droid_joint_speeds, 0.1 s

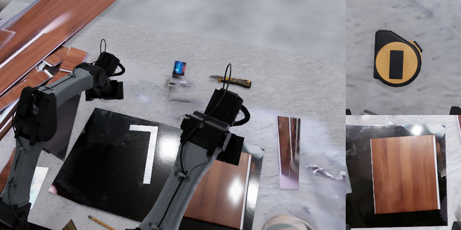R joints -12 77 99 -84 -6 -11, 274 -272 313, 46 0 -89, 0 -100 0, 92. L joints -9 136 115 -46 -14 -27, 553 184 57, 41 18 -89, 36 -93 -2, 91. Camera -194 -309 1035, 59 18 -79, 29 -96 0

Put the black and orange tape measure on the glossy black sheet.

[0.00, 0.00, 0.00, 0.00, 0.00, 0.00, 0.00, 0.04, 0.07, 0.08, 0.00, 0.03, 0.05, 0.00]
